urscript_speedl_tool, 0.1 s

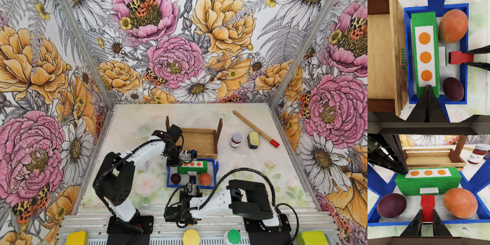R 37 843 293, 6 44 90, 100 1 -8, 19. L -14 806 383, 38 93 -2, -6 0 -100, 0. Camera 889, 0 78 63, 100 0 0

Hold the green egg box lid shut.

speedl(in_tool([0.000, 0.000, 0.000, 0.00, 0.00, 0.00]), a=5) # right
rq_move(255) # right
speedl(in_tool([-0.003, 0.000, 0.008, 0.00, 0.00, 0.00]), a=5) # left
rq_move(255) # left
